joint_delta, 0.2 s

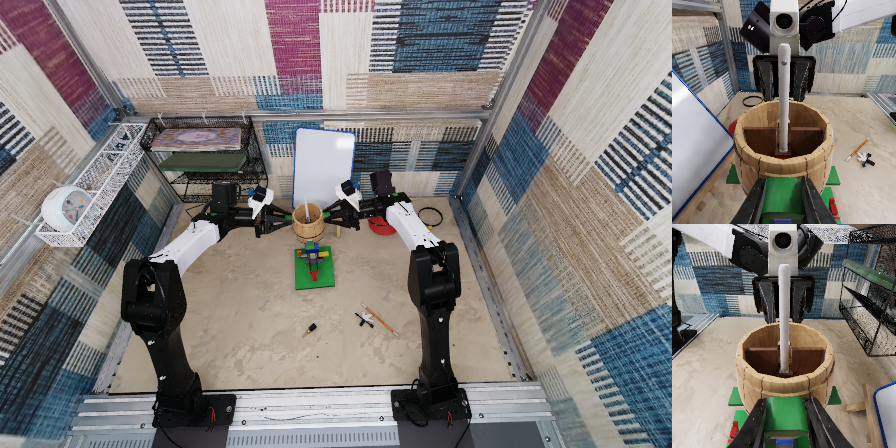R joints 12 126 111 -34 -78 -49, 455 -47 238, -7 99 -15, 100 7 0, 26. L joints -9 114 91 -11 74 35, 446 71 241, 7 -99 -16, -100 -7 0, 26. Camera -107 -65 902, 62 -1 -78, -2 -100 -1

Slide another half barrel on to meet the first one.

R500502501499501498520 L501503508494501505520
